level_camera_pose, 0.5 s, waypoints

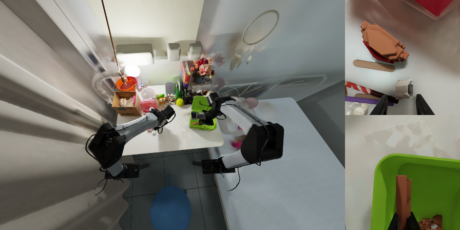R 208 654 236, -32 94 -13, 3 15 99, 13. L -89 694 245, -16 95 25, 84 0 54, 36. Camera 730, 2 91 42, 100 -2 0
R552663309468594487503515599013 L478674311484595525584500554036

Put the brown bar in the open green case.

R552676310475596489509514599000 L478677312484596524585501553037
